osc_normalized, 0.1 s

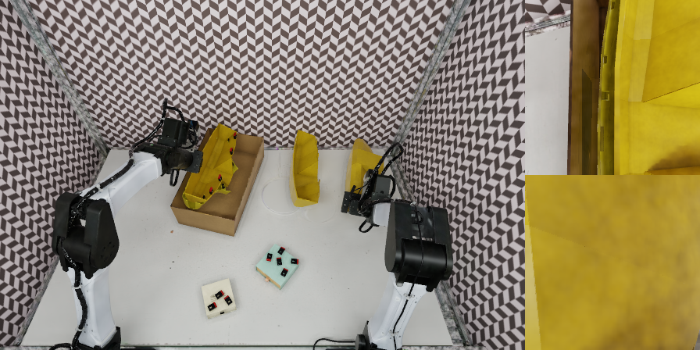R 457 -380 34, 64 -7 -76, -19 -98 -6, 94. L 539 163 162, 65 -11 -75, -24 -97 -6, 21. Camera -117 -60 870, 64 1 -77, 0 -100 0

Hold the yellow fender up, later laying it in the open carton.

[0.009, -0.001, -0.009, 0.000, 0.000, 0.000, -0.99, 0.000, 0.000, 0.000, 0.000, 0.000, 0.000, 0.53]
